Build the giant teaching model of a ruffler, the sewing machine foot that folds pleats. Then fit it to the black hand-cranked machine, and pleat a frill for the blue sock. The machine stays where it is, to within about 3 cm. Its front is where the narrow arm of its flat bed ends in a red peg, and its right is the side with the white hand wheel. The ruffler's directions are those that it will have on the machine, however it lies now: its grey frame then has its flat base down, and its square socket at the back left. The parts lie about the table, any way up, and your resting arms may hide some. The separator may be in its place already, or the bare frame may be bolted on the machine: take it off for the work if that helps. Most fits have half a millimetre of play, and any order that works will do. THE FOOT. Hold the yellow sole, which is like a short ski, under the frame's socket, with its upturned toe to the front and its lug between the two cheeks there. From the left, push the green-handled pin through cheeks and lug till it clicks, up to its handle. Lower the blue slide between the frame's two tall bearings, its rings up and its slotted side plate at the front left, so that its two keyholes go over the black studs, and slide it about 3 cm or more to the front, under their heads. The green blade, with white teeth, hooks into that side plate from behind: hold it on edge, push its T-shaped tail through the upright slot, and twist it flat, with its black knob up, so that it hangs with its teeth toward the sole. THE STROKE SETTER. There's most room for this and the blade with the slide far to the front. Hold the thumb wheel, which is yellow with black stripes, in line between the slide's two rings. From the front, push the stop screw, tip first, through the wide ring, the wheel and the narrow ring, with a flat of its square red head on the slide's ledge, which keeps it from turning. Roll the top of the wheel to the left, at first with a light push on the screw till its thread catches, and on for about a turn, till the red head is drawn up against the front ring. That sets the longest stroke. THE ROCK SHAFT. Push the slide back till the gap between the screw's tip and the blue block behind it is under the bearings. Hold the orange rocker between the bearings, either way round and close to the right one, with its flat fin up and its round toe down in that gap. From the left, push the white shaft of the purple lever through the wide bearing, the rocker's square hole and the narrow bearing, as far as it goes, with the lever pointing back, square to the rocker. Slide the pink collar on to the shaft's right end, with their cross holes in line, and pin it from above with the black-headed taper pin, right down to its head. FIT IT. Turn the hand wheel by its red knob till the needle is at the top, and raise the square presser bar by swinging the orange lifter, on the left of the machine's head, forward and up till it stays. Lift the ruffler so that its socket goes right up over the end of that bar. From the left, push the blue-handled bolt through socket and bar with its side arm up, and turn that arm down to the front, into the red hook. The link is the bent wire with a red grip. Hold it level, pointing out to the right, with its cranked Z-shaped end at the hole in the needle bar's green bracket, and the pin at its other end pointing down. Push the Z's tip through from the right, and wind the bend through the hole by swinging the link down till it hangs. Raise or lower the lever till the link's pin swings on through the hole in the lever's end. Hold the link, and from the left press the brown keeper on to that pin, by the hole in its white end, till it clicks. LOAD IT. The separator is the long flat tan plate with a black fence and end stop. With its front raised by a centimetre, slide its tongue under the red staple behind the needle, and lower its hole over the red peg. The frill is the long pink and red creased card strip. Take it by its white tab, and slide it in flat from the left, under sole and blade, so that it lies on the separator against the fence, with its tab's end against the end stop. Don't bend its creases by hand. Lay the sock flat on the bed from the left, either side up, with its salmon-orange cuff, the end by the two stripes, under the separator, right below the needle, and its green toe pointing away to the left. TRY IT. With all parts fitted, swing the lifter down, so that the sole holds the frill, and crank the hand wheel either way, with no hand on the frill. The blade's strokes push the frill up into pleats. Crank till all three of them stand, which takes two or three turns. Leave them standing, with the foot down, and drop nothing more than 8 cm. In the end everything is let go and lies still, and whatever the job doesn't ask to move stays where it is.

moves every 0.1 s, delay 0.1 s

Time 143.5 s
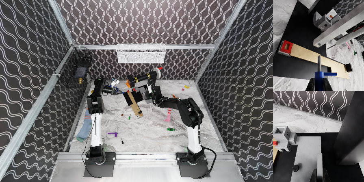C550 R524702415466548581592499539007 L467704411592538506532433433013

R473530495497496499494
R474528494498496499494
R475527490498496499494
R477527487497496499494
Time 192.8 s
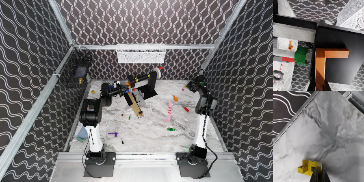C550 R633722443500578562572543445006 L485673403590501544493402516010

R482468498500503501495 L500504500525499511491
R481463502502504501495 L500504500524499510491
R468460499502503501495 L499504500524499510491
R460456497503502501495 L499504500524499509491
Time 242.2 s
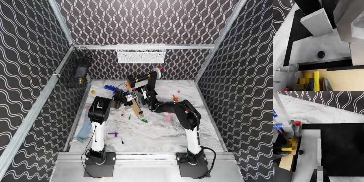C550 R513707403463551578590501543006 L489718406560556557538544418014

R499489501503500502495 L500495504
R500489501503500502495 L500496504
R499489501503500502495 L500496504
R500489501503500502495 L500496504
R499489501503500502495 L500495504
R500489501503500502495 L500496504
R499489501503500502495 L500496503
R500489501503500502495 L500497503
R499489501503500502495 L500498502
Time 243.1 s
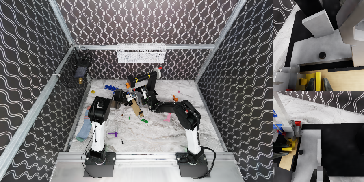C550 R513707403463551578590501543006 L489718406560555558538545419013

R500489501503500502495
R499489501503500502495
R500489501503500502495
R499489501503500502495
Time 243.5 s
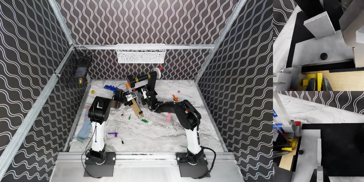C550 R513707404463551578590501543006 L489717406560554559538545419013

R499489501503500502495 L495497496499500500500
R499489500503500502495 L491495491
R500489501503500502495 L488492484494494499523
R500489501503500502495 L487486480491487497523
R500489501503500502495 L492485475488481495513
R499489501503500502495 L498490470486476495500
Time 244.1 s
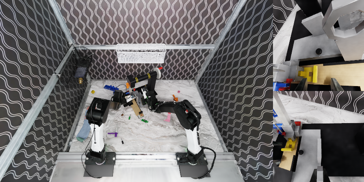C550 R513707404463551578590501543006 L487715402558555559542542420036

R499489501503500502495 L504499464484474494500
R500489501503500502495 L506504461483473494500
R500489501503500502495 L500505461484471493500
R500489501503500502495 L495504463486470493500
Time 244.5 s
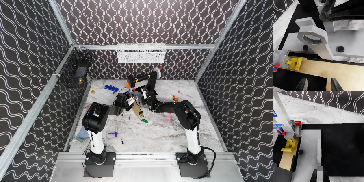C550 R513707404463551578590501543006 L491713389550560562559530425036

R499489501503500502495 L491503463488469492500
R499489501503500502495 L488502462490468492500
R499489501503500502495 L484503462492468492500
R500489501503500502495 L481502462493467491500
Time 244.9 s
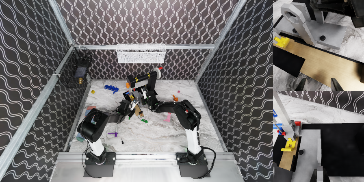C550 R513707404463551578590501543006 L493713377540564566574519436036

R500489501503500502495 L477503464495467490500
R499489501503500502495 L475502467497468491500
R499489501503500502495 L477503478498474493500
R499489501503500502495 L477502483500477494500
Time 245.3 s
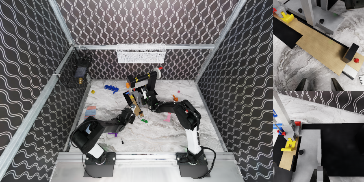C550 R513707404463551578590501543006 L490713362529564571590507457036

R500489501503500502495 L477502485500479495500
R500489501503500502495 L478503483501481495500
R500489501503500502495 L481500486501483496500
R499489501503500502495 L482501491501485498500
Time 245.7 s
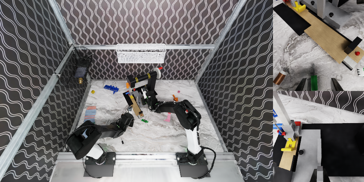C550 R513707404463551578590501543006 L487713357523562575595501470036

R499489501503500502495 L486502493501490499500
R499489501503500502495 L487505492500493501500
R500489501503500502495 L489506491499496503500
R500489501503500502495 L492503491500497503500
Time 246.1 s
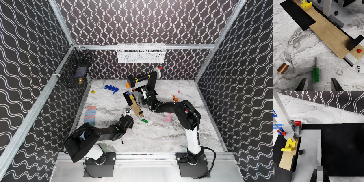C550 R513707404463551578590501543006 L485713354520561577597498477036

R500489501503500502495 L493503491500498503500
R499489500503500502495 L491506491500498503500
R499489500503500502495 L489506494499497504500
R499489501503500502495 L490505497500496504500
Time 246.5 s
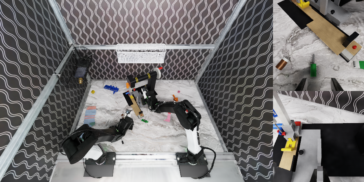C550 R513707404463551578590501543006 L485713352522561576597497475036

R500489501503500502495 L492502499500496503500
R500489501503500502495 L492503499500496503500
R500489501503500502495 L491503500500496503500
R500489501503500502495 L492503500500497503500
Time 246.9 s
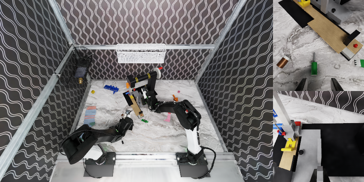C550 R513707404463551578590501543006 L485713351521561577597498475036

R499489501503500502495 L494503499499498502500
R499489501503500502495 L496503499
R499489501503500502495 L497502499
R500489501503500502495 L498501500
